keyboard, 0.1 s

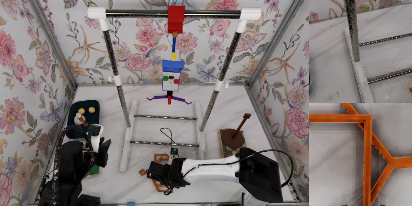R 74 855 277, 2 94 34, 100 1 -9, 30. L -187 632 334, 30 43 85, 94 0 -33, 26. Camera 887, 0 77 64, 100 0 0

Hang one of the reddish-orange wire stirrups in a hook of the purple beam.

R> x1 L> x1
